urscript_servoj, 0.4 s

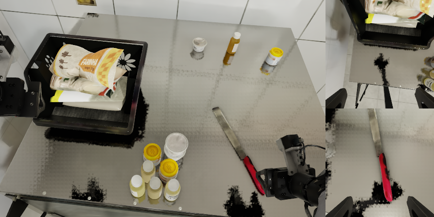R joints -55 60 40 -56 -32 -57, 186 -333 114, 55 14 -82, 13 -99 -8, 75. L joints 13 76 98 -85 6 12, 269 277 308, 44 1 -90, 0 -100 -1, 92. Camera -18 -3 702, 58 -5 -81, -2 -100 5
servoj([-0.9676, 1.0420, 0.6923, -0.9712, -0.5533, -0.9994]) # right
rq_move(47) # right
servoj([0.2263, 1.3343, 1.7065, -1.4885, 0.0978, 0.2032]) # left
rq_move(0) # left

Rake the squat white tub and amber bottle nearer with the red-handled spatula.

servoj([-1.1636, 1.2137, 0.5658, -0.8374, -0.7582, -1.4513]) # right
rq_move(51) # right
